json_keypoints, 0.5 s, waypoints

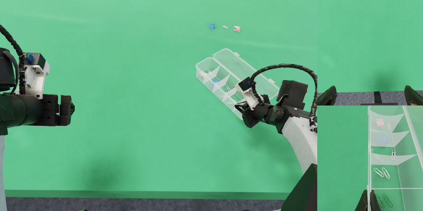R 383 -258 94, 55 39 -73, 59 -80 2, 5. L 272 269 301, 46 -1 -89, -2 -100 0, 93. Camera 49 13 779, 44 0 -90, 1 -100 0
{"right": {"points": [316.1, -304.9, 182.5, 375.1, -247.8, 94.1, 390.1, -268.2, 94.6]}, "left": {"points": [216.9, 270.2, 407.3, 270.7, 212.7, 300.5, 273.0, 325.9, 300.7]}}

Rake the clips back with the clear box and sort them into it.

{"right": {"points": [376.8, -329.4, 212.9, 462.3, -297.9, 134.2, 469.0, -316.6, 136.5]}}
